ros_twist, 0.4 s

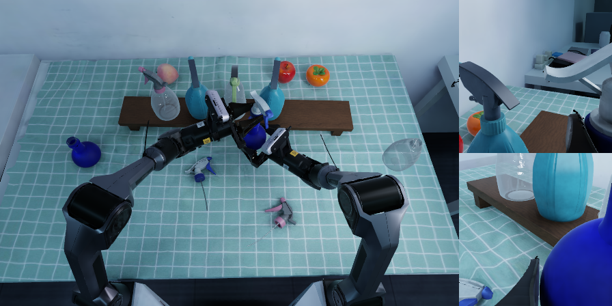R 429 -74 110, 65 74 -18, 75 -66 -1, 84. L 425 -80 243, 38 -93 5, -93 -38 -2, 33. Camera 22 -18 857, 43 1 -90, -1 -100 -2

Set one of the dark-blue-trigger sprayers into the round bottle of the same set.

right_twist: {linear: {x: 0.000, y: 0.000, z: 0.000}, angular: {x: 0.00, y: 0.00, z: 0.00}}
right_gripper: {position: 0.043}
left_twist: {linear: {x: 0.003, y: 0.003, z: -0.049}, angular: {x: 0.00, y: 0.00, z: 0.00}}
left_gripper: {position: 0.000}
